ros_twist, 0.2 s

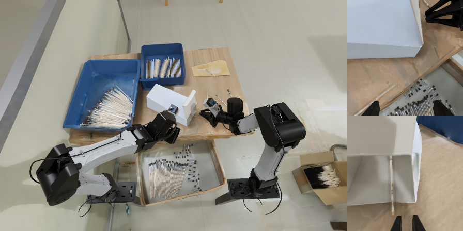R 368 -122 35, 49 76 -44, 84 -55 -1, 14. L 248 36 118, 52 -38 -76, -55 -83 4, 60. Camera -102 25 861, 49 0 -87, -3 -100 -2

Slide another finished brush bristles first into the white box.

right_twist: {linear: {x: -0.027, y: -0.131, z: 0.049}, angular: {x: -0.05, y: 0.06, z: -0.28}}
right_gripper: {position: 0.014}
left_twist: {linear: {x: 0.028, y: 0.048, z: -0.011}, angular: {x: 0.25, y: 0.11, z: -0.30}}
left_gripper: {position: 0.057}
